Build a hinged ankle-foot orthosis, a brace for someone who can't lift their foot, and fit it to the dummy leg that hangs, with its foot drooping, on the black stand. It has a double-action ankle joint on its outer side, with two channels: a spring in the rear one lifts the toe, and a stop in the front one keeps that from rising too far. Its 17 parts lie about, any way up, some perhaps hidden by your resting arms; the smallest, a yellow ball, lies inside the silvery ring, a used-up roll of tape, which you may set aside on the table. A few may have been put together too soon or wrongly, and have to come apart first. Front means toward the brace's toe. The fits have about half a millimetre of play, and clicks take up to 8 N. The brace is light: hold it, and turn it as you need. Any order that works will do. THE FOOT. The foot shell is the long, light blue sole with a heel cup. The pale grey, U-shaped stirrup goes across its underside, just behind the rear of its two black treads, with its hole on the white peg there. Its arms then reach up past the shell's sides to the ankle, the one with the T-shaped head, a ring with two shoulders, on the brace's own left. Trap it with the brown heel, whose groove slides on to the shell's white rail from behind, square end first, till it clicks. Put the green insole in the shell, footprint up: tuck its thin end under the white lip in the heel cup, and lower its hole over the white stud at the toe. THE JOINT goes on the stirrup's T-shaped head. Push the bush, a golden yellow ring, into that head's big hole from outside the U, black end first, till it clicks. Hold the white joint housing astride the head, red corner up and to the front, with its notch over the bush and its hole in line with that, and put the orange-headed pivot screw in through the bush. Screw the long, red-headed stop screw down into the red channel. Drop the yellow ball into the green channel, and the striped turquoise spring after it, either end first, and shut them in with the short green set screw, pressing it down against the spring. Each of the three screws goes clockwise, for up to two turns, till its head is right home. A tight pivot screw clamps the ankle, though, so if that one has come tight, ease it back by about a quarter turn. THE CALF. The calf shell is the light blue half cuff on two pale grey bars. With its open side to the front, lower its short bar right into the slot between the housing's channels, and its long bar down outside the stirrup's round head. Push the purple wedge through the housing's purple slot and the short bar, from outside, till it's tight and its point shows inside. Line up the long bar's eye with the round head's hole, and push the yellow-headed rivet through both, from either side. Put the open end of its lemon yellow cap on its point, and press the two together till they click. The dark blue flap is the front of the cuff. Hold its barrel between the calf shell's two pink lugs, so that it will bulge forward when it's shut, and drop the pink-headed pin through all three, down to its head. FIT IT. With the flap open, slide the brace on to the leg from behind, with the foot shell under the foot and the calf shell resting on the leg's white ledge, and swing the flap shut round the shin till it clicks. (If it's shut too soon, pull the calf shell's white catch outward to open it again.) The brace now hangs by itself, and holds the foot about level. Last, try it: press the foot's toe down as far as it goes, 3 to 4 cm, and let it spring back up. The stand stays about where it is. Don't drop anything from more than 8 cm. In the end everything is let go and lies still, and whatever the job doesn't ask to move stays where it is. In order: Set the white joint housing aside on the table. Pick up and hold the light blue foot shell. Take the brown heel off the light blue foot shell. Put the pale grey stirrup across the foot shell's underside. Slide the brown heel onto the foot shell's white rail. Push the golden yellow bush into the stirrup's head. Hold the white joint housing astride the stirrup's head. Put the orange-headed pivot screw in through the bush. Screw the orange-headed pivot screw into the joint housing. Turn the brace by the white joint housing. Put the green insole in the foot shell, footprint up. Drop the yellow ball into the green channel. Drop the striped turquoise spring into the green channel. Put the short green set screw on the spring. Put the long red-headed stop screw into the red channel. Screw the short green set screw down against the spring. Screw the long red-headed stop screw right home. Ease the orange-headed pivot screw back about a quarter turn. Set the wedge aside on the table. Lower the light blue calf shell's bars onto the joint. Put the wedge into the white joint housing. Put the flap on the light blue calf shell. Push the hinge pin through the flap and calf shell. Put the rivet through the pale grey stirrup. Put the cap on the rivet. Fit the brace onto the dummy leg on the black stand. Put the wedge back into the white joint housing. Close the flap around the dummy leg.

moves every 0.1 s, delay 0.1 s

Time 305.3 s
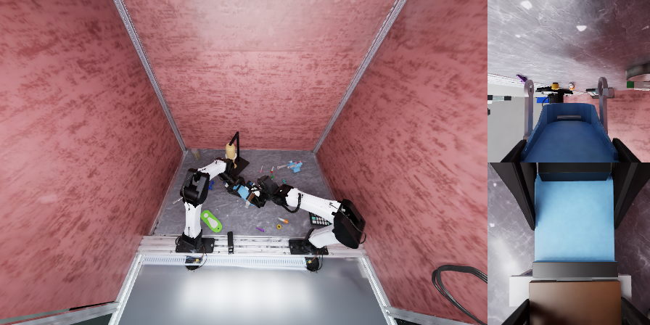C549 R515693344450581530551499586068 L502694352568561459552499585068

R496496502
R495493504503500503490 L502499498
R492490506504500505490 L503499497498500498490
R490487508505500507490 L504498497498500498490
R488484509507500508490 L505498496497500498490
R487481511508499510490 L505497495497500497490
R485478513509499511490 L506497495497500497490
R483475514511500513490 L507497494497501497490
R481472516512500514490 L508496493497501497490
R480470517513500515490 L509496493497501496490
R478468518514499516490 L510496492496501496490
R477467519514499517490 L510496491496501496490
R476464519515499518490 L511495490496501496490
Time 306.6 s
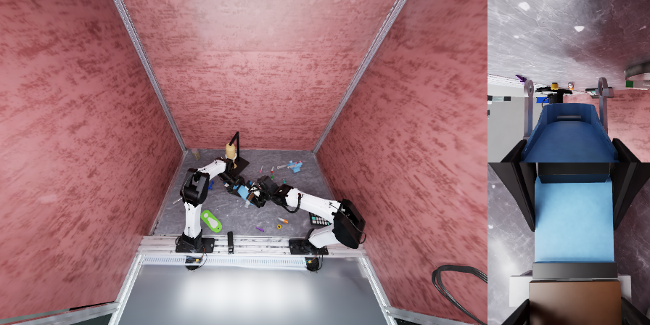C549 R514693345450581531551498586068 L502694352568561459552499585068

R475462520516499519490 L511495490496501496490
R474460521516499520490 L512495489495502496490
R474460520516499520490 L512494488495502496490
R474460520515499519490 L512494488495502496490
